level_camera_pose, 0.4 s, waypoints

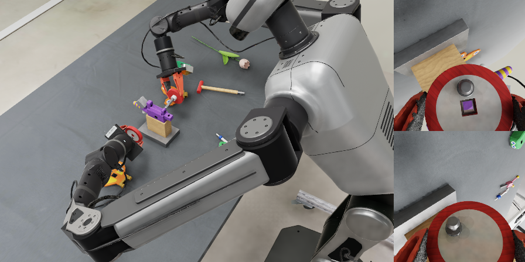R -78 871 961, 24 71 -66, 63 -64 -45, 59. L -197 874 781, 17 51 84, -72 -52 46, 60. Camera 983, 0 74 67, 100 0 0
R480718490524571434563436455059 L451719445517551584428448546060

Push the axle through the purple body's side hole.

R480718492524570433563436456019 L451719445517551584428448546019
